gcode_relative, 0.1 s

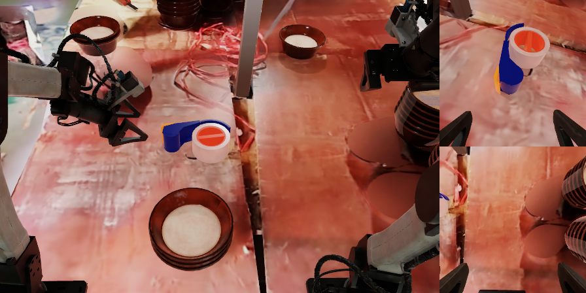R 277 -354 298, 45 0 -89, 1 -100 0, 94. L 378 147 98, 19 -79 -58, -95 -30 9, 90. Camera -255 -8 694, 69 -5 -73, -3 -100 4

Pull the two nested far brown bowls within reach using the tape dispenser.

T2 G91 G1 X2.9 Y-5.3 Z-5.5 A-0.4 B-0.5 C-1.0 S89.3
